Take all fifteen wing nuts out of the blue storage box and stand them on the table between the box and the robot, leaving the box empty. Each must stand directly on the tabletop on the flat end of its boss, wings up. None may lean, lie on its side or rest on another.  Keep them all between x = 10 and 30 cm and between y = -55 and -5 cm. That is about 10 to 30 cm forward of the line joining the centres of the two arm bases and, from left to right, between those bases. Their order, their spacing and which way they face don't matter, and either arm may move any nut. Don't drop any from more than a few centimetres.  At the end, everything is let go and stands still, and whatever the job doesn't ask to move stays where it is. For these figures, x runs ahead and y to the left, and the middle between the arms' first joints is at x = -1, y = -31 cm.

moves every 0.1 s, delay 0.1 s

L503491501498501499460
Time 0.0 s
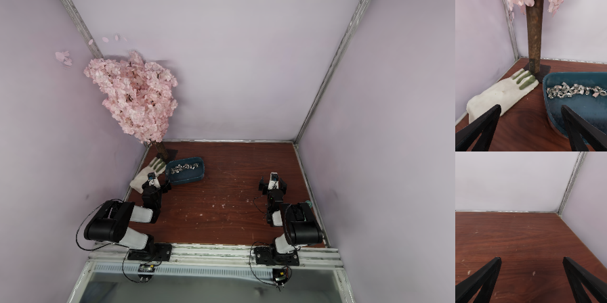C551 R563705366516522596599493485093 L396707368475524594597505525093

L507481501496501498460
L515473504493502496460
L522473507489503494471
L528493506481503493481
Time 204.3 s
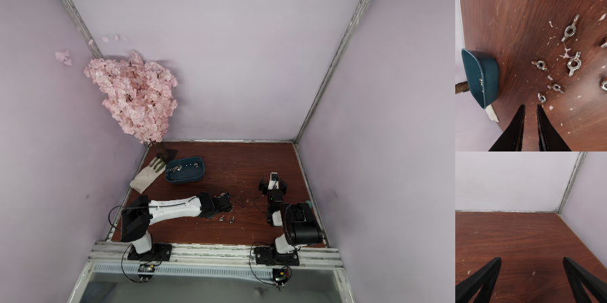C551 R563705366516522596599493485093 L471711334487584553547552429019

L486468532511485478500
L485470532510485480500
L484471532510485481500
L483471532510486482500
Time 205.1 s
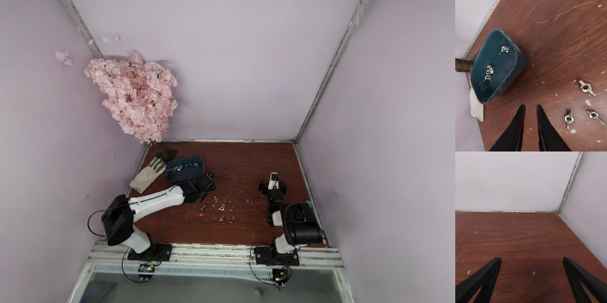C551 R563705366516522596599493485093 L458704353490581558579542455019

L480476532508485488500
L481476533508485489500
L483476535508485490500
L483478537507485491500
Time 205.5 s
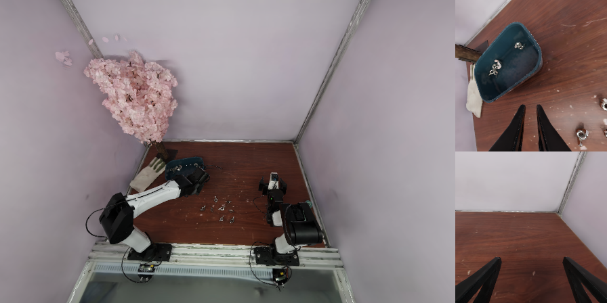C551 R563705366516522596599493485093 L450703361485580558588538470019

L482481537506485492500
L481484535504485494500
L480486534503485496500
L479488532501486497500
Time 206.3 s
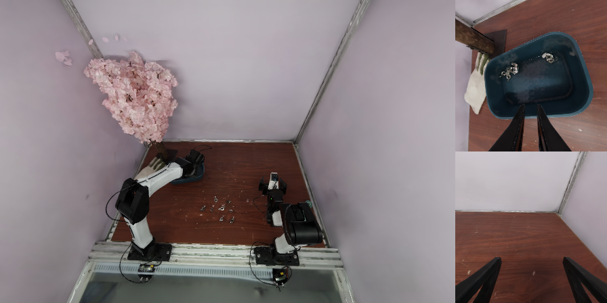C551 R563705366516522596599493485093 L437706382470583547594534498019

L474494524495485501500
L474496523494485502500
L472497521493485502500
L472498520492485503500
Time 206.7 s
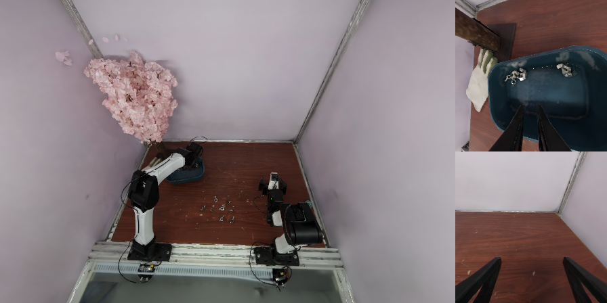C551 R563705366516522596599493485093 L431709392462585536593536511019

L473499517492486503500
L479495509494490502500
L483497502495492502500
L486498499496495502500
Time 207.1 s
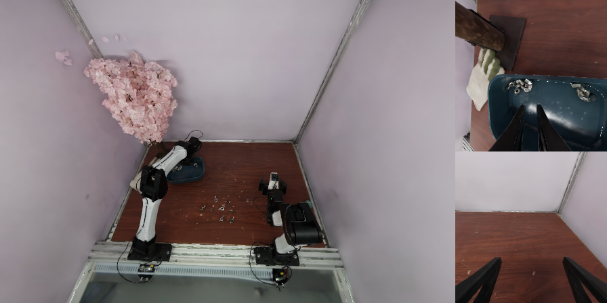C551 R563705366516522596599493485093 L425713398457587524590539519019

L489499502498496501500
L489499504499496501500
L490497504500497500500
L492494504
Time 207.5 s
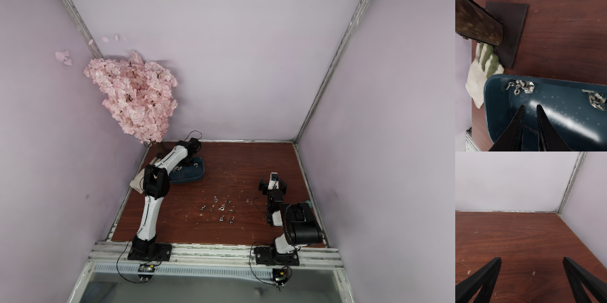C551 R563705366516522596599493485093 L423718399455587519589541520019

L493493503
L494495503
L494498502
L494498502
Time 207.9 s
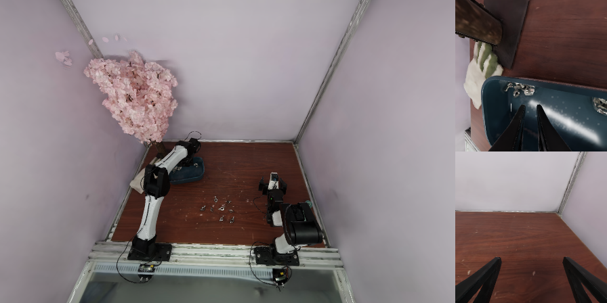C551 R563705366516522596599493485093 L423719398455587518589541520019

L494494503
L495491504503499500500
L495491504
L495491503
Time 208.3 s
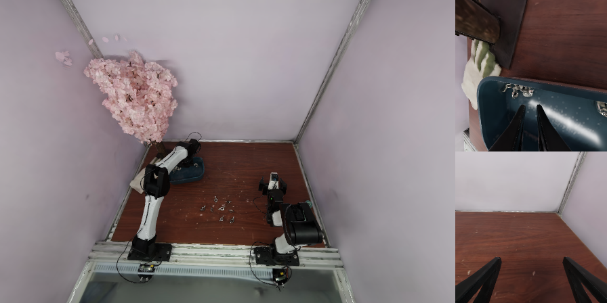C551 R563705366516522596599493485093 L422720398455588518589541521019

L495491503
L495490503
L495491503
L495490503
L495490503
L495490503
L495491503
L495491503
L495491503
L496491503
L497491503
L497491503
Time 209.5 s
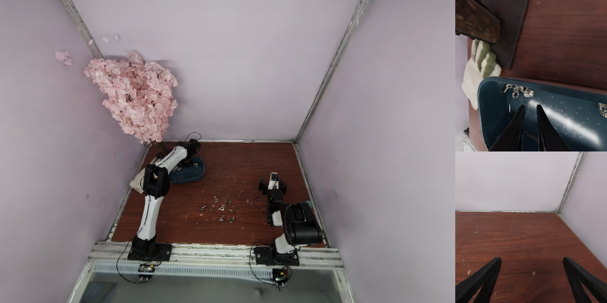C551 R563705366516522596599493485093 L422720399455588518589541521019

L498491502
L498491502
L498491502
L498491502
L498491503
L498491502
L498491502
L498491502
L498491502
L498486503503505498500
L498482504503511495500
L498476504504517492500
L501469507506521489500
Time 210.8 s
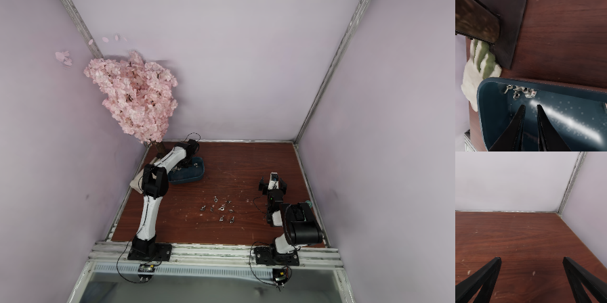C551 R563705366516522596599493485093 L420720397458589519591539516019

L504466510508523489500
L507468512509525489500
L508473512509527491500
L508476511510527492500
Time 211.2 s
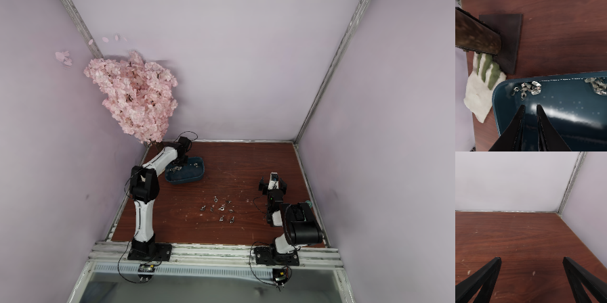C551 R563705366516522596599493485093 L419713398472591530596529499019

L507486512510524494500
L508492513510520495500
L508497514510516496500
L508498513508512497500
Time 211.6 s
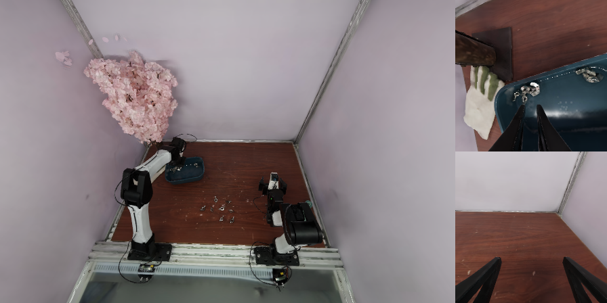C551 R563705366516522596599493485093 L419714398482591537595525483019

L507495512508508498500
L506491513508506498500
L505493511507504498500
L504495509506504498500
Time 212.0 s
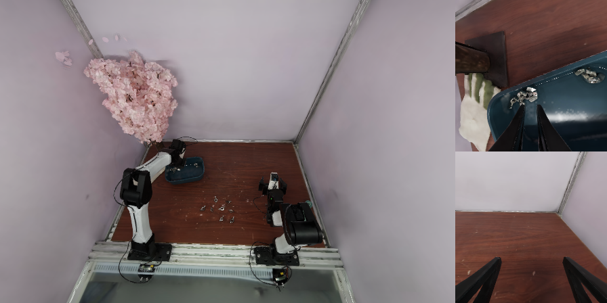C551 R563705366516522596599493485093 L419716400485590540595525479019

L503494507505503498500
L503493506504503498500
L504491506504502498500
L504491506504502498500
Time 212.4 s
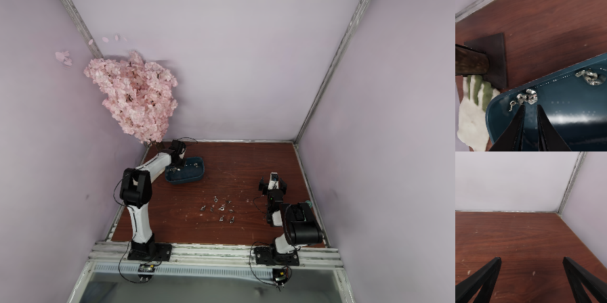C551 R563705366516522596599493485093 L419717400485590541595525479019

L504491506504502498500
L504491506504502499500
L504491506504502499500
L504491506504502498500
L504491506504502498500
L504491506504502499500
L504491506504502499500
L504491506504502499500
L504491506504502499500
L504491506504502499500
L503492505504502499500
L503492503503502499500
L503493502502502499500
L502494500
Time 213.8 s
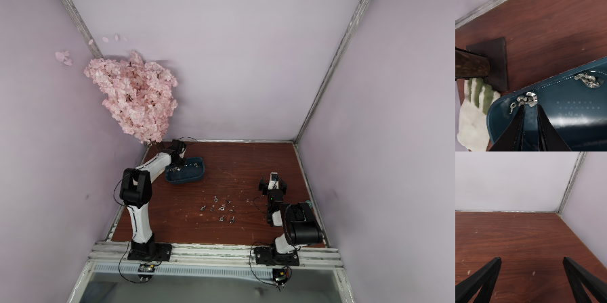C551 R563705366516522596599493485093 L420716402486589543594525479019

L502495500
L502494500
L502494500
L502494500
L502494500
L502494500
L501495500
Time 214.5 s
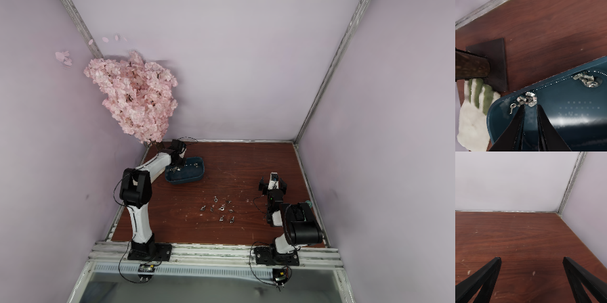C551 R563705366516522596599493485093 L420716402487589544594525478019

L501497500
hold
hold
hold
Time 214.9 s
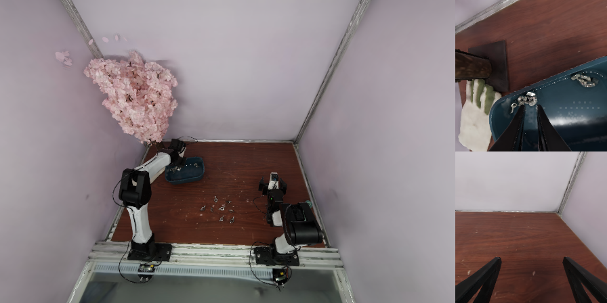C551 R563705366516522596599493485093 L420715402487589544594525478019

L501503499499497500500
L502505498497493500500
L502506498496490501500
L499508498495486502500
L499514497493485503500
L499522493491484504500
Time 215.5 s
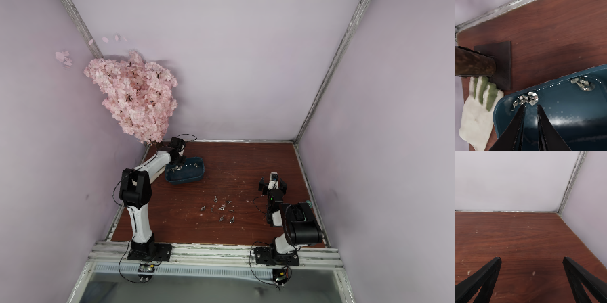C551 R563705366516522596599493485093 L420712403484588544596524487019

L497525491490484505500
L496523491490483505500
L496520492491484506500
L496519492492484506500
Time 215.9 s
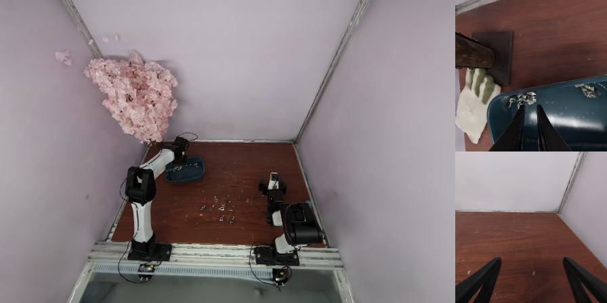C551 R563705366516522596599493485093 L420715403477590536597525499019

L496519490492485506500
L496520489492486507500
L495519490493487507500
L495519490493487508500
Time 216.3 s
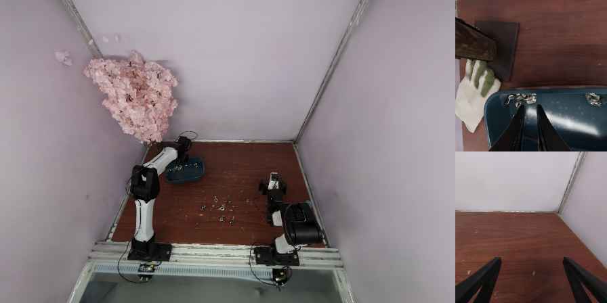C551 R563705366516522596599493485093 L420717402471591530596528509019

L496518491494488508500
L496518491494489507500
L496518490494490507500
L495518491494491507500
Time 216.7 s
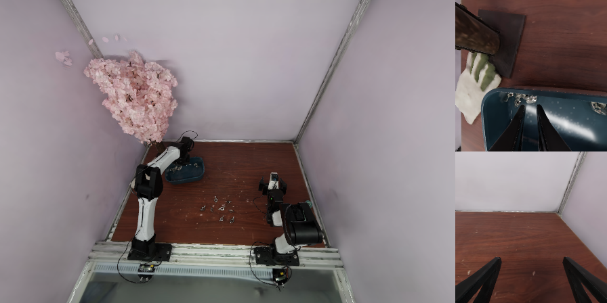C551 R563705366516522596599493485093 L420718401466590526594531517019

L495519492495493507500
L496521492495495506500
L497520492495496506500
L497519492495497505500
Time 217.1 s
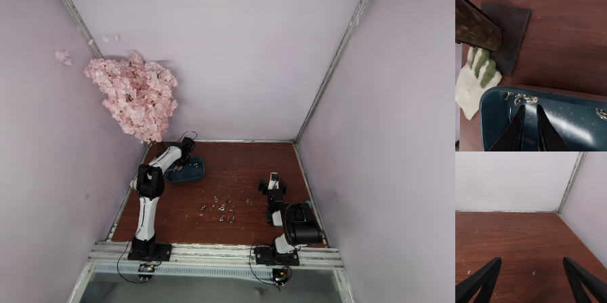C551 R563705366516522596599493485093 L419719401463590525592532522019

L497518492494498505500
L497517493494498505500
L497517493494498505500
L497517493494498505500
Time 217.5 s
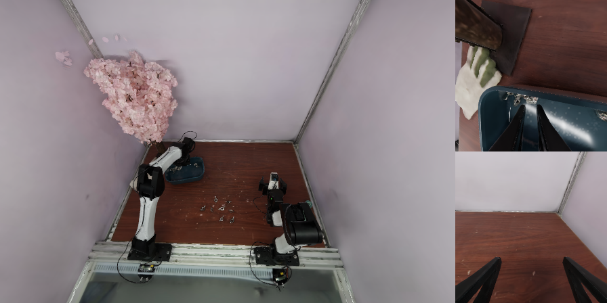C551 R563705366516522596599493485093 L419720401463590524592532522019

L497515493495499505500
L498514494496499505500
L498514494496499505500
L498514494496499505500
L498514494496499505500
L498514494496499505500
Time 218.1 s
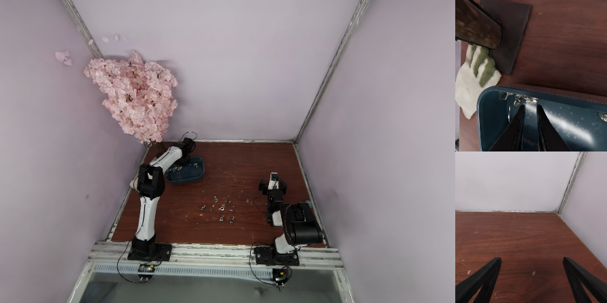C551 R563705366516522596599493485093 L419720401462589524592533522019

L498514494495499504500
L497513494495499503500
L497513494496498503500
L497511495496498503500
